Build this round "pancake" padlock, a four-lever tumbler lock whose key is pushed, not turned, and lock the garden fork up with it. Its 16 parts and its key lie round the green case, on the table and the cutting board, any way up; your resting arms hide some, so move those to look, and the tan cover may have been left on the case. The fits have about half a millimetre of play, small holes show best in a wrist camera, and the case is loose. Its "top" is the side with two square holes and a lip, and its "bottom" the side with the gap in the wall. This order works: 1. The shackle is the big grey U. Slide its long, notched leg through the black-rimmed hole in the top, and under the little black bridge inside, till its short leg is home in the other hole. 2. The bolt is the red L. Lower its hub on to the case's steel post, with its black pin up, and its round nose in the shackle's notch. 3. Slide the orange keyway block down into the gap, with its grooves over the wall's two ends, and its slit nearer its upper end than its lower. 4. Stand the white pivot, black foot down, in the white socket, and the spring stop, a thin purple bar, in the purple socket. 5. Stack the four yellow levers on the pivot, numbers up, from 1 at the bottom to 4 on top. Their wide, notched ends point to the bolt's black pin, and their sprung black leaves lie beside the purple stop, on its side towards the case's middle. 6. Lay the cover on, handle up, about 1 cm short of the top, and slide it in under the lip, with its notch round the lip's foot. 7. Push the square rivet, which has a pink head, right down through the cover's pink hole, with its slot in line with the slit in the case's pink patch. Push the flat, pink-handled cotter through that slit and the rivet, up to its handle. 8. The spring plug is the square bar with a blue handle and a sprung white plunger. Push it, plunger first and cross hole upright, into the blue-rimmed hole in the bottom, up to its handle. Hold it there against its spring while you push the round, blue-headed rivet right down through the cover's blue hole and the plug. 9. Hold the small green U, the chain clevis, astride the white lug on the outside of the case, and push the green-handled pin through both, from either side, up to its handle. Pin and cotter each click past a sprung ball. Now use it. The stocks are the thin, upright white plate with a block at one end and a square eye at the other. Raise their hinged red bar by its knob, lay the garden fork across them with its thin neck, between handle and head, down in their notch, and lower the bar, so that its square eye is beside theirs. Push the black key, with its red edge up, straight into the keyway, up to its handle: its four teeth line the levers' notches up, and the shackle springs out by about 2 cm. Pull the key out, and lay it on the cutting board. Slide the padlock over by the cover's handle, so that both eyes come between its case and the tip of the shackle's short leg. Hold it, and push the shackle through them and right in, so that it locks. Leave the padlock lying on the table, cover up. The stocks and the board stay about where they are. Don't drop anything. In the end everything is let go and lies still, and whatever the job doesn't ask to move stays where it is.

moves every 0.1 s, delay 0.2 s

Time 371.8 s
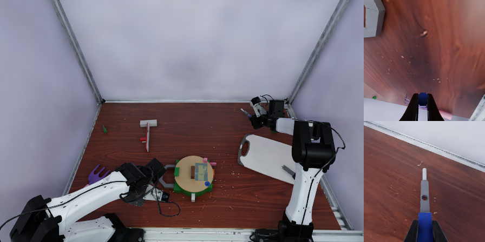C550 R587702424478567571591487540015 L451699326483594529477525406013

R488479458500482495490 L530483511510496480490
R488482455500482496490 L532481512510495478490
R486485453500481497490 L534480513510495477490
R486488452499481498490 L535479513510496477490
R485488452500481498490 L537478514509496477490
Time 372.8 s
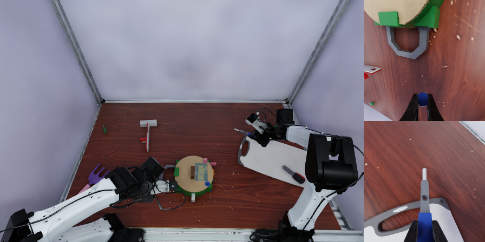C550 R578698393458574553565483574015 L466694330512590541502541409013

R486492460501485503490 L536474513507498478490
R485493460501485504490 L537473512507498478490
R484494457501484505490 L540472512506499477490
R482495448500482506490 L544470513507499474490
R485493458501486505490 L537473512506499478490
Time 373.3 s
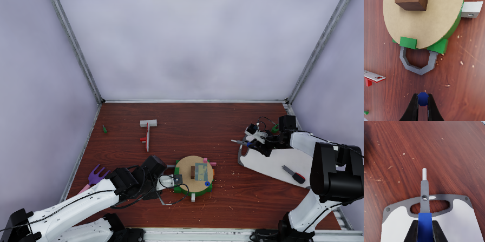C550 R574698379448574544550484585015 L475691332525586544514542410013

R484493458501486506490 L540472512506499478490
R483495455501485508490 L542472511504500477490
R480497447501483509490 L547470511504500475490
R484496458500487508490 L539470510505500478490
R483495458501487510490 L541468510505500476490
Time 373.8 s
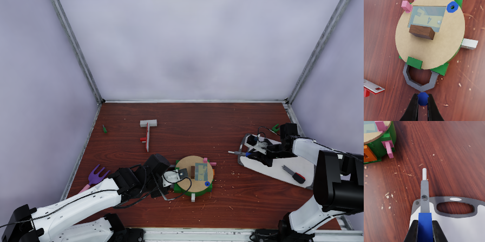C550 R569699365439571534534485593015 L484689334538581546524539411013

R482496456501486512490 L544466510504500475490
R480499449500485513490 L548466510503501473490
R478503446498485515490 L552466508502502472490
R478505448498486517490 L554464508502502470490
R479506452497488518490 L552464507502502471490
